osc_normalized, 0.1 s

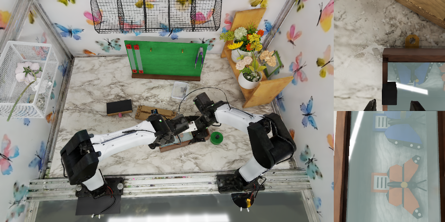R 223 -89 33, -13 49 -86, 97 25 -1, 84. L 186 40 93, 25 4 -97, 24 -97 2, 35. Camera -91 16 901, 45 -1 -89, -3 -100 0

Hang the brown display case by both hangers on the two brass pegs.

[-0.002, 0.001, 0.030, 0.007, -0.037, -0.007, -0.55, 0.017, 0.002, 0.073, -0.021, -0.031, -0.015, 0.23]
